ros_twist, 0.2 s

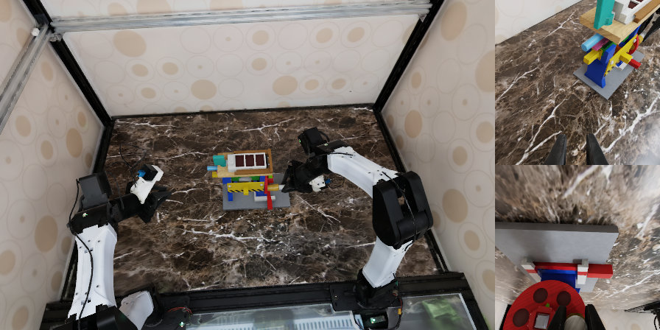R 334 -109 83, 4 51 -86, -100 2 -3, 15. L 278 253 201, 57 -63 -53, -74 -67 0, 19. Camera -113 46 927, 54 -4 -84, -7 -100 0

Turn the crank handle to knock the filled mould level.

right_twist: {linear: {x: 0.016, y: 0.000, z: 0.035}, angular: {x: 0.01, y: -0.08, z: -0.01}}
right_gripper: {position: 0.013}
left_twist: {linear: {x: 0.000, y: 0.000, z: 0.000}, angular: {x: 0.00, y: 0.00, z: 0.00}}
left_gripper: {position: 0.019}
